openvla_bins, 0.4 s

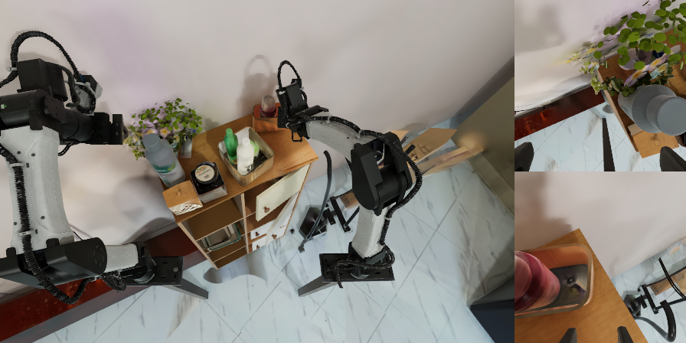R 118 -191 939, 5 -29 96, 100 3 -4, 29. L -370 -93 676, 0 -1 100, 100 0 0, 94. Camera 868, 1 -46 -89

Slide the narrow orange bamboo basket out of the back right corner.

127 127 135 128 128 127 74 128 128 128 128 128 128 255
